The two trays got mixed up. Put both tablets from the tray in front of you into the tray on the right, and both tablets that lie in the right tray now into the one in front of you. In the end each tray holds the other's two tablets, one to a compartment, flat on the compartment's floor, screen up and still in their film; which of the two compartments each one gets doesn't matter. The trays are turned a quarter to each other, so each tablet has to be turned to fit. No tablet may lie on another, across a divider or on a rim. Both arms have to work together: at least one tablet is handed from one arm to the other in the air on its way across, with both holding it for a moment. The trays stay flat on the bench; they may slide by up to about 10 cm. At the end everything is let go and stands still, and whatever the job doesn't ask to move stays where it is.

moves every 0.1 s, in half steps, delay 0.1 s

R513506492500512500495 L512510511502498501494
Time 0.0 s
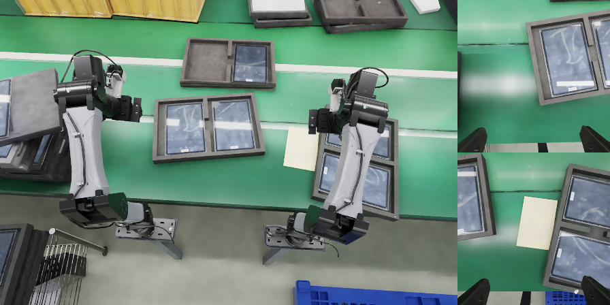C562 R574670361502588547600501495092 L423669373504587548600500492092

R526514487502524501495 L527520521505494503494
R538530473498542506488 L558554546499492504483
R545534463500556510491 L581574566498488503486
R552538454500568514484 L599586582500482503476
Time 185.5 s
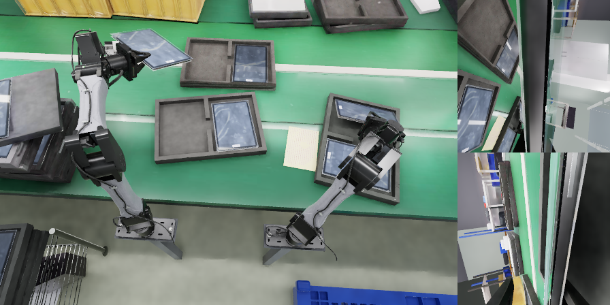C562 R642721406526533591491594468045 L436662425567533566520406527009

R524460536511504488500
R524462529510504490500
R520458524510504490500
R518454523511502488500
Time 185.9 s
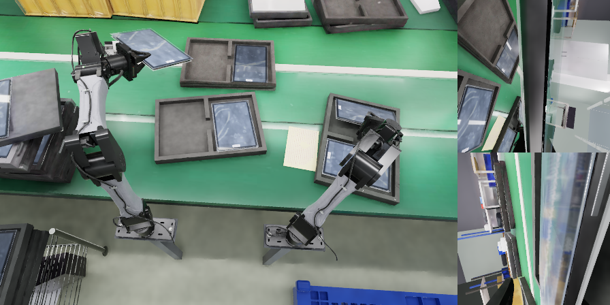C562 R643725408526535590490594467045 L436662425567533566520406527009

R517448521511502488500
R517446521511502488500
R517444521512502486500
R517444521512502486500
R517446521512502486500
R517444521512502486500
R517446521512502486500
R517446521512502486500
R517446521512502486500
R517444521512502486500
R517446521512502486500
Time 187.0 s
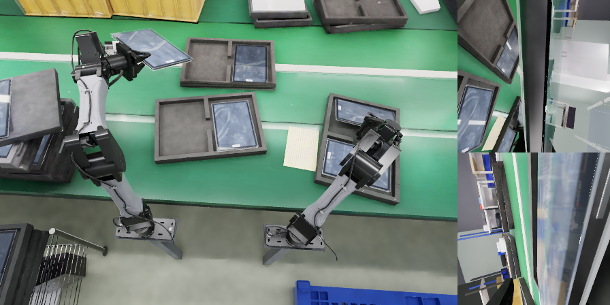C562 R643725408526535590489594467045 L436662425567533566520406527009

R515448520511502488500
R513454516510502490500
R513456516510502490500
R513456516510502490500
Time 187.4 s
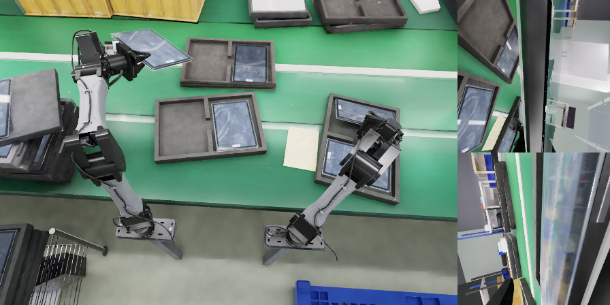C562 R644724409527534590490594467045 L436662425567533566520406527009

R513456516510502490500
R511456515510502490500
R511456515510502490500
R511456515510502490500
R511456515510500490500
R511456515510500490500
R511460512509500491500
R510466510509502491500
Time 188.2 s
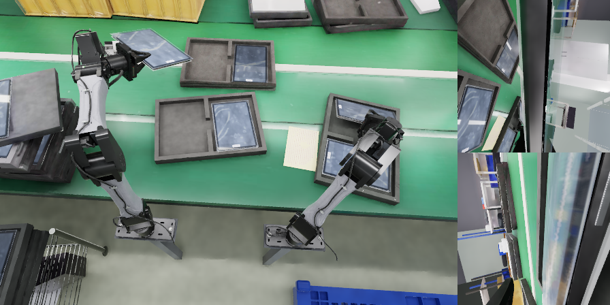C562 R644723409527533590491594468045 L436662425567533566520406527009

R510466510509502491500
R510466510507502493500
R509466509507500493500
R509466509509500491500
R509466509509500491500
R510466510507502493500
R510466510509502491500
R510466510509502491500
R509466509507500493500
R513470506503502492489
R517476504500504493489
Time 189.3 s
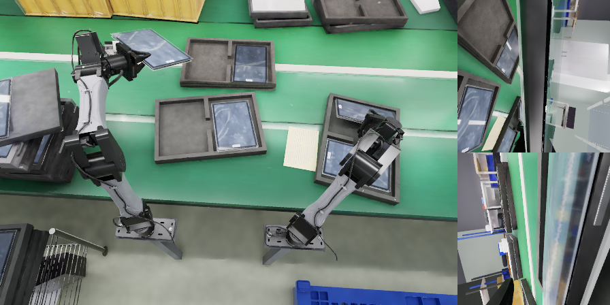C562 R644723409527533590491594468042 L436662425567533566520406527009

R519484501496504495480
R520490497495504497485
R518494495493504495481
R516500494493504495487
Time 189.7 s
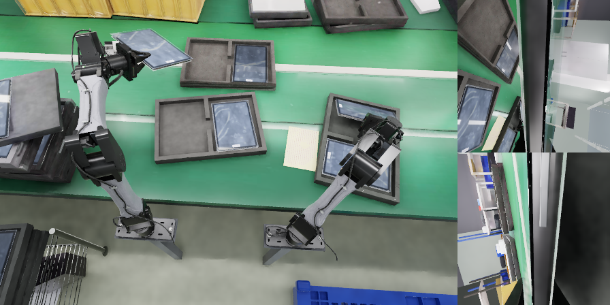C562 R644724409527537589488593465018 L436662425567533566520406527009

R514496498496502495486
R517484500499502492491
R516482501501502491492
R516482501501502491492
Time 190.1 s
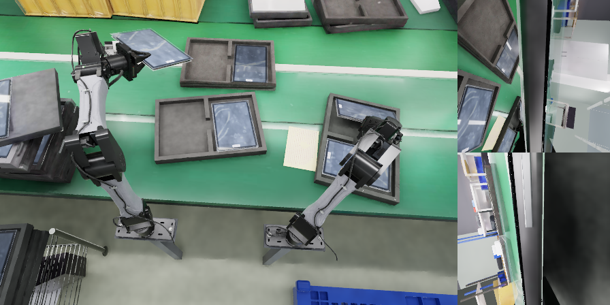C562 R644726408527540588487592462009 L436662425567533566520406527009

R514426505514498480492
R510370507527494468492
R502352501528490471492
R493334495527488472492
R486294492528486471492
R484266489530486467492
R442296489524474473492
R402338490518464478492
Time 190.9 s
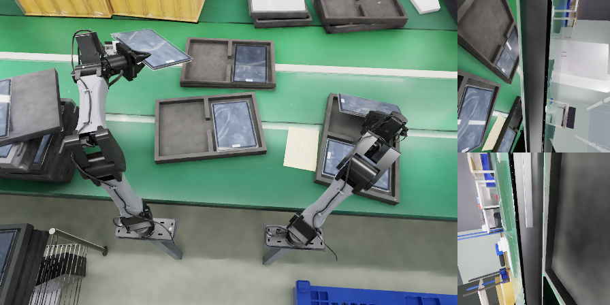C562 R642713407526537589490593465009 L436662425567533566520406527009

R356382492513450482492
R322418492509440487492
R297438494507432490492
R292440493509428491492
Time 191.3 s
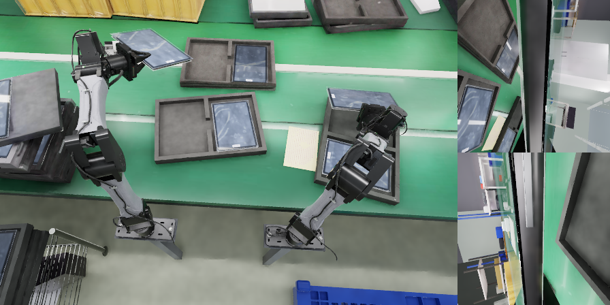C562 R625703406511536593498593464009 L436662425567533566520406527009

R297430490512430489492
R305420485515432489492
R306418481518432488492
R305422478519432491492
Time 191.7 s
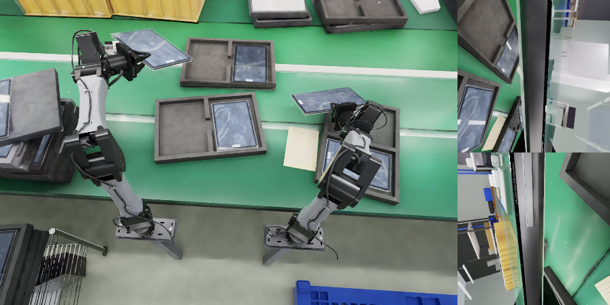C562 R596702407482540590508592461009 L436662425567533566520406527009

R308418478520432492492
R311412480520432492492
R316430481517432497492
R319444483512434501492
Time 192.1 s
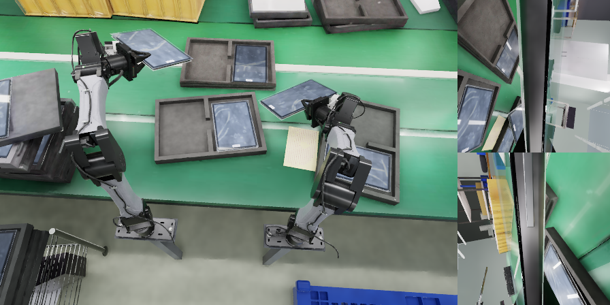C562 R567699407457541580520591465009 L436662425567533566520406527009

R322444485513436502492
R324446486515438503492
R326456487514440505492
R328464484511442505492
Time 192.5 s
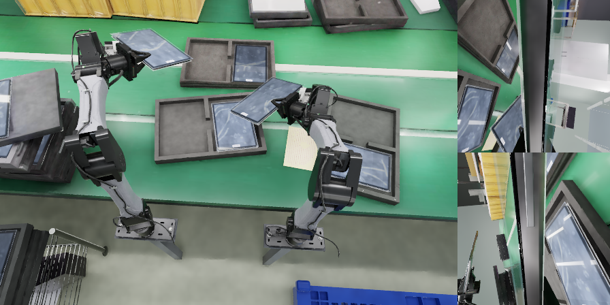C562 R539698406436542565530591471009 L436662425567533566520406527009

R331466484511442505492
R332462485513444506492
R335458484513444509492
R335458482512442511492
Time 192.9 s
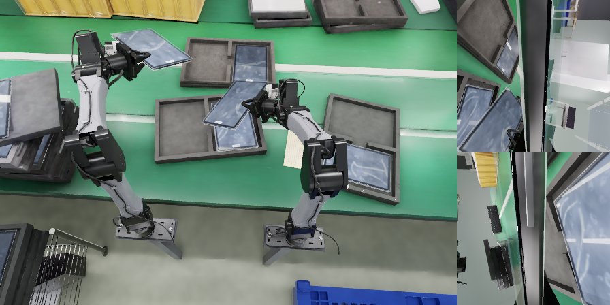C562 R512701405423544545538590477009 L436662425567533566520406527009

R337458478509442511492
R338460477509442511492
R350464470506442512492
R362470467504442512492
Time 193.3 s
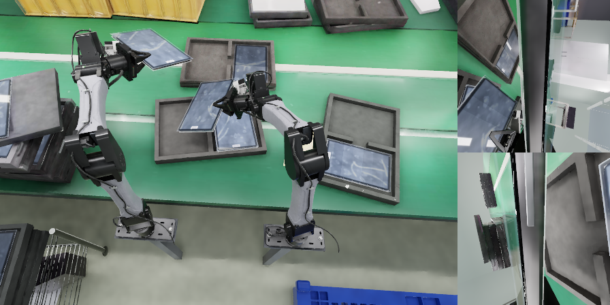C562 R485702405414545526543590487009 L436662425567533566520406527009

R386478464500442514492
R406486461497444515492
R422488458494446515492
R432488455492446514492
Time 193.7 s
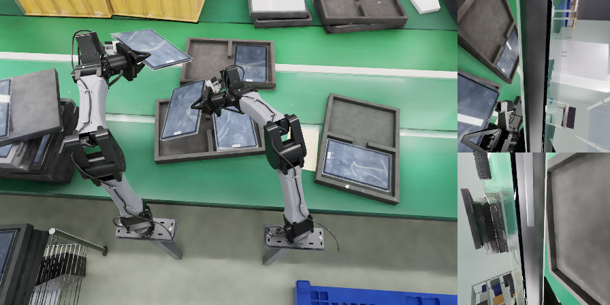C562 R466706405411545506545589495009 L436662425567533566520406527009

R445478454493452517492
R457470450493458517492
R484462460496474512492
R503454478500486507492
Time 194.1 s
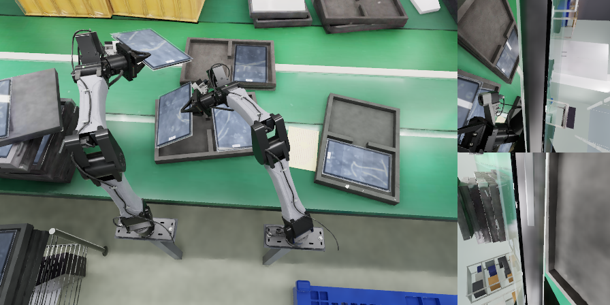C562 R456711404412546492546589501009 L436662425567533566520406527009

R510450482501490508492
R506448485502492511492
R503450482501490513492
R502450480501490513492
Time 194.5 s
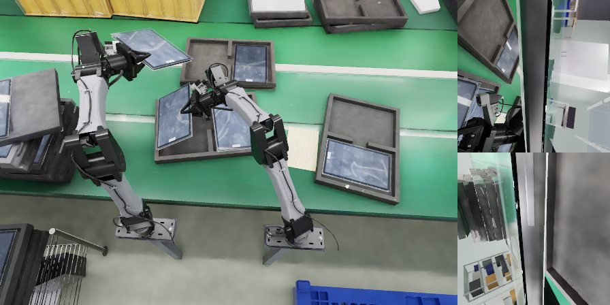C562 R456712403413548491548588502009 L436662425567533566520406527009

R502448480500488514492
R502448480500488514492
R501448478500488514492
R501448478500488514492
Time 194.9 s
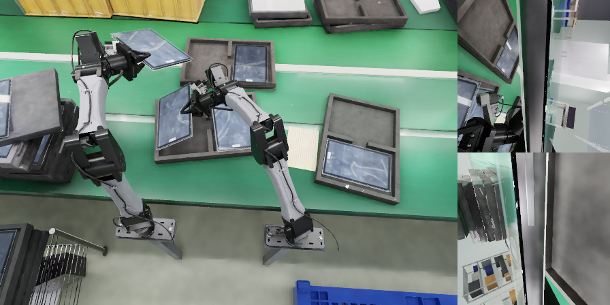C562 R457712404413549491549587502009 L436662425567533566520406527009

R501448481501488516492
R501448481501488516492
R499446480500488514492
R501446481500490514492
R501446481500490514492
R500500500500500500492
hold
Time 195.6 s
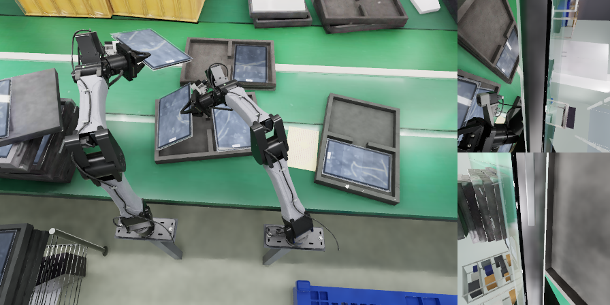C562 R457712404413549492549587502009 L436662425567533566520406527009

R501496498
R500484493497496508492
R498474489498494510492
R498468486496492512492
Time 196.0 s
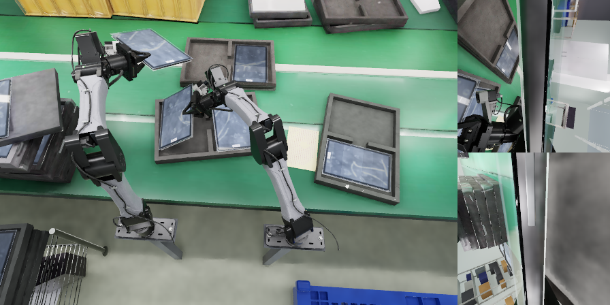C562 R458716406416554495554584501009 L436662425567533566520406527009

R496468485495492514492
R496466485495492514492
R496466485495492514492
R501508481491484523492 L500498500
R508550479487478532492
R506562475488478531492
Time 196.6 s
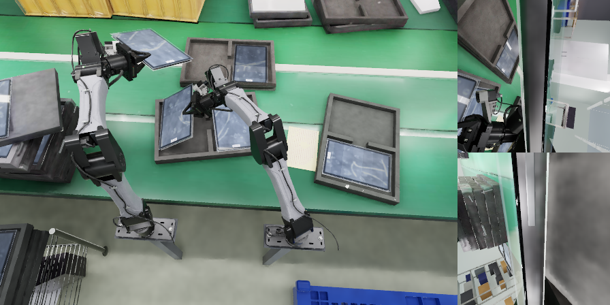C562 R458717406415553495553585502009 L436662425567533566520406527009

R506560475487482525492
R504586466479494502492
R505618462472504480492
R514612463471504479514
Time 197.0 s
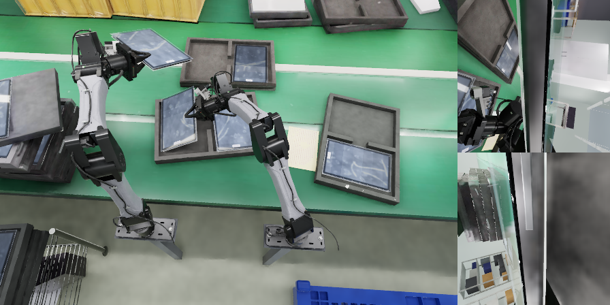C562 R459722407410544492543590508009 L436662425567533566520406527009

R521606466468504480512
R532618461462504474522
R538602456465504473513
R543570459472500470510
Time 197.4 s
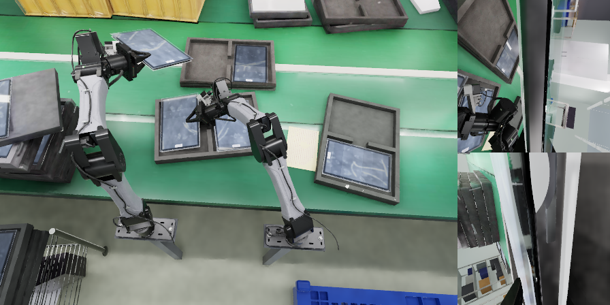C562 R460733407413550493549587504029 L436662425567533566520406527009

R550558464476498468500
R565562463477498457500
R576566458472496449500
R598582451469498437500
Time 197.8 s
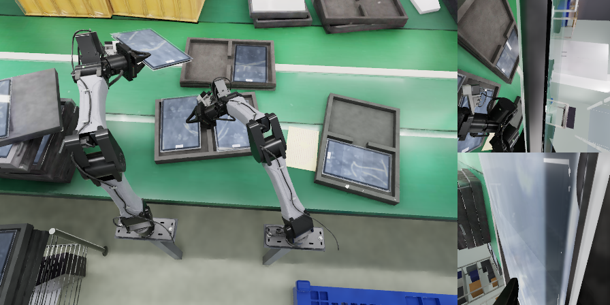C562 R462734406418557494557582507036 L436662425567533566520406527009

R618596443464498426500
R622580444465500431494
R624562445463502438494
R617504448467502457489
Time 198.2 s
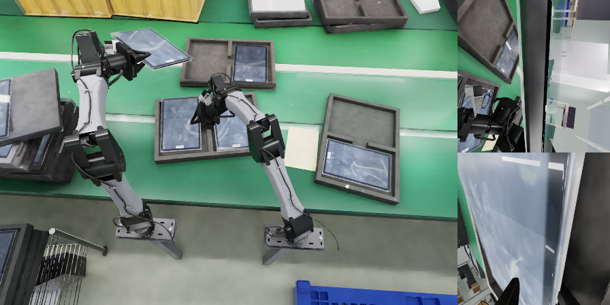C562 R467735406430572494571570510032 L436662425567533567520406526009

R607446453470500477492
R598396447477510508479
R593354441487520532483
R588328427487522540488
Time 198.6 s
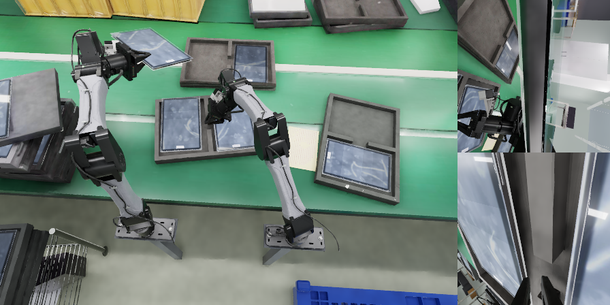C562 R482731405437577492578563501008 L436662425567533566520406527009

R568310445493522544500
R554318455492518543500 L520494485505508496492
R551346441482514539500 L539490469510516492492
R559358434478514538506 L566504448511526488492
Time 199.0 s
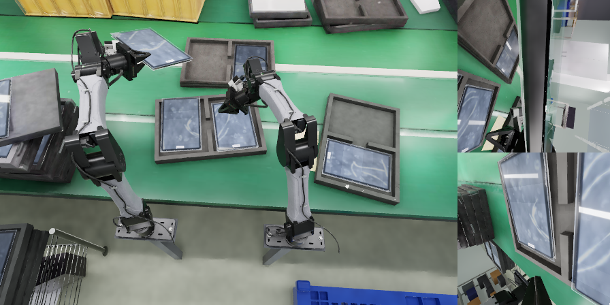C562 R493703401424564504564577497000 L436662425567533566520406526009

R567360429476516542506 L589516428511536484492
R582384428483520552521 L607516417513544482492
R593410433494524561520 L611512414518546481492
R605454437497530574536 L609510415521546481492
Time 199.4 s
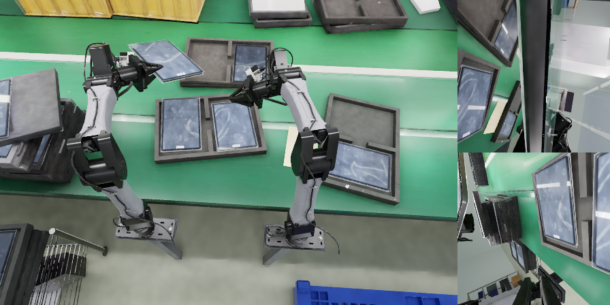C562 R505684397414549515548587490016 L448669417578529556517405525009

R610472450506534582526 L603512416521546481492
R592484462512528577525 L596512419521542481492
R576478472519520567513 L591514422521540481492
R549492478518510551508 L591532429515538482492
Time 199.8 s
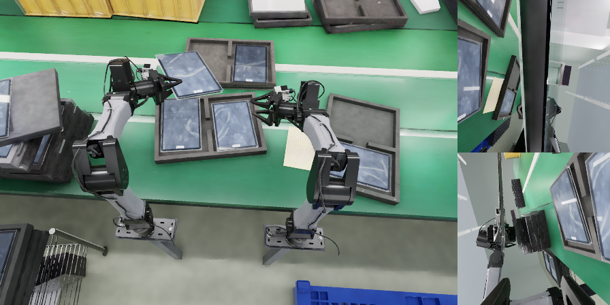C562 R522686392409521535514597481055 L464675406590519539513402518009

R534514475508502540500 L592550438509536480492
R524500476507500525500 L590546441511534481492
R511488484505498513500 L588544444511532481492
R503478485505496506500 L570536456509524484492
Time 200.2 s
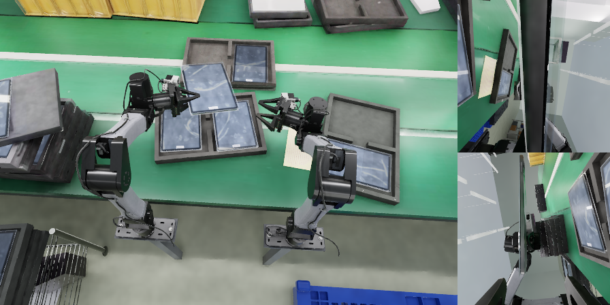C562 R527688392409502541496599486059 L479682397597509522506401513009

R501490484 L551526465509516487492
R497486476503490502500 L524500476511508491492
R494478467507484500500 L506484485515502493492
R495484469504486501500 L497490490508498496492
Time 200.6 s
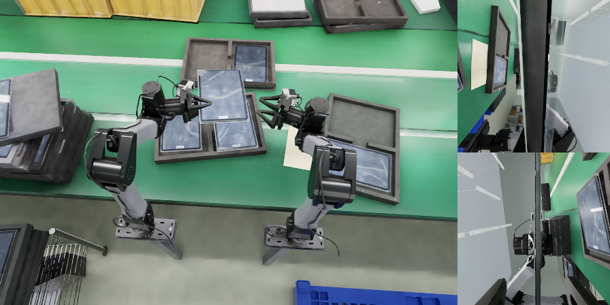C562 R527684391408498540495600493059 L487683392599502511502400507009

R496488475502488501500 L496500495504496498492
R499494480499492502500 L497506498500494497492
R500498483497494500500 L498508499498492499492
R500502486494496501500 L497508500498492499492
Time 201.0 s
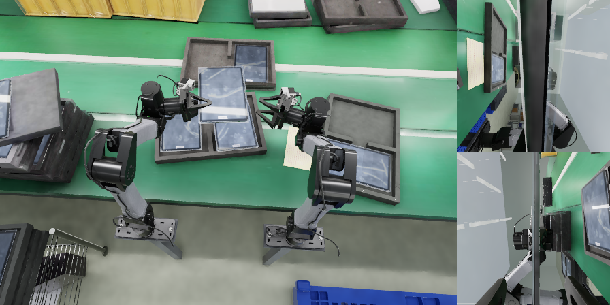C562 R526681389407497536495600497059 L487681391600501509500400504009

R502504487493496500500 L496512502497492500492
R502504487492496501500 L496512502497492500492
R501504488492496501500 L496512502497492500492
R501504488492498501500 L498512503497490500492
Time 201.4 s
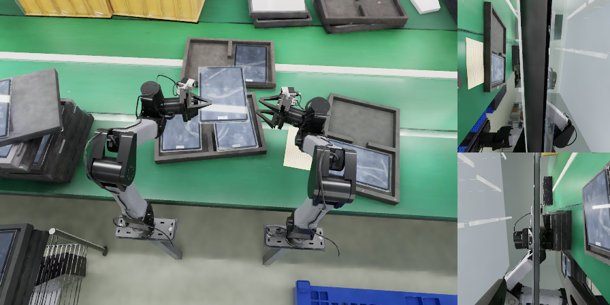C562 R526681389407496535495600497059 L487681390600501508500400503009

R502506490493498500500 L498512503497490500492
R502506490493498500500 L498512503497490500492
R502506490493498500500 L497512505497490500492
R502506490493498500500 L498512503497490500492
R502506490493498500500 L497512505497490500492
R483498493495500497500 L497512505497490500492
R465490495496504495500 L497512505497490500492
R438502508493506493500 L497512505497490500492
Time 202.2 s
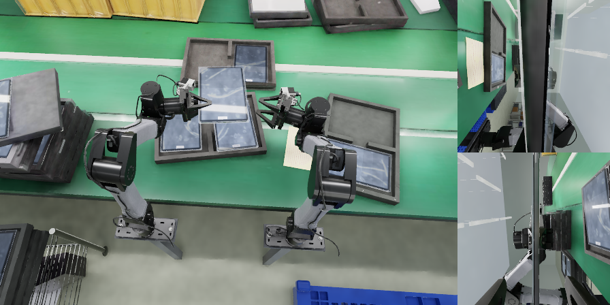C562 R525681389406497535495600497059 L487681390600501508500400503009

R419518521490508490500 L497512505497490500492
R420528537487510494500 L496512502497490500492
R430532544486512495500 L496510502497492500492
R453534543488512496486 L498504503498492499492
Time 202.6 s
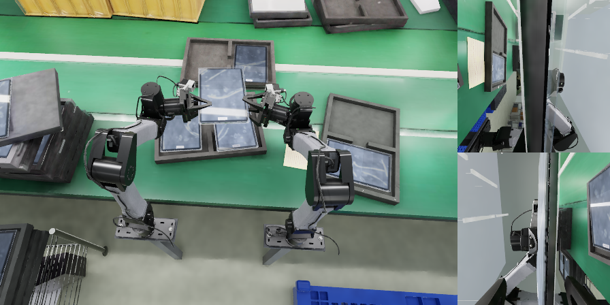C562 R511679390406499533498600498059 L487683390600501508501400505009

R468532536488512496486 L498498503501494498492
R487526525490510498473 L498498503501494498492
R496520519491508496480 L498498503501494498492
R500522514490506498490 L498498503501494498492
